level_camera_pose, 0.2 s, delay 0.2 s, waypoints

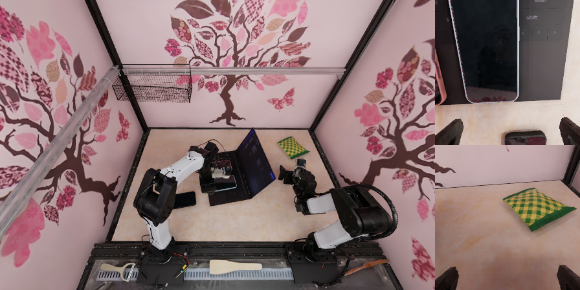R 387 779 497, 6 30 95, 100 3 -7, 93. L -35 788 413, 16 99 0, 15 -3 -99, 92. Camera 870, 0 77 64, 100 0 0
R597695374506530595600503493093 L491697353516599500515497401092

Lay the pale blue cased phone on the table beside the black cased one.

L500700358513599502516499401093
